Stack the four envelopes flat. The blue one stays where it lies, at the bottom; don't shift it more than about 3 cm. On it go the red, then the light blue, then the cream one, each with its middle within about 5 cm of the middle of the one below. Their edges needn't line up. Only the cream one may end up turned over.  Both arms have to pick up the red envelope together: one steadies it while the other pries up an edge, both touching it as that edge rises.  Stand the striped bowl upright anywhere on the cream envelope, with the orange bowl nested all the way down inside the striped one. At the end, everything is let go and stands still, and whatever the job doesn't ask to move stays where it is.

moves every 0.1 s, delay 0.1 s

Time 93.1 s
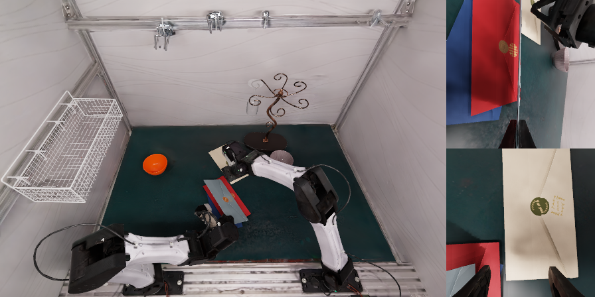C551 R508716386477587544586497551062 L508707328535556575555423532002

R496505517506497498500 L497499502
R498504514505499499500
R499503513504500499500
R499504512504500499500
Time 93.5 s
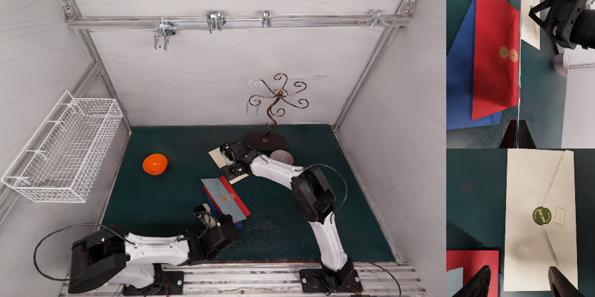C551 R507716387476586545584495554062 L507707328534555576555422532002

R500504511503500499500
R500504511503501499500
R501504510502501499500
R501503507
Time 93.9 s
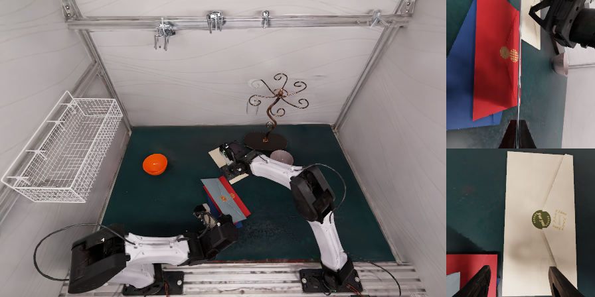C551 R507717389476585547584494554062 L507707328534555576555423532002

R500501504
hold
hold
hold
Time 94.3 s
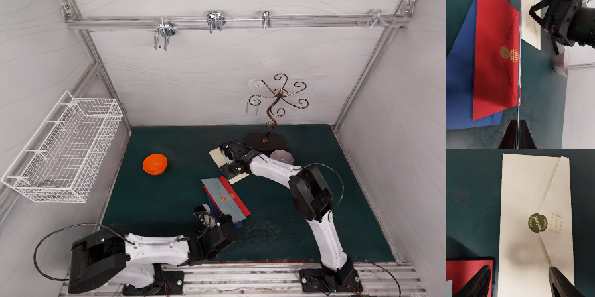C551 R507717390477585548584493553062 L507707328534555576555423532002

hold
L500511499
L499522498
L495530497
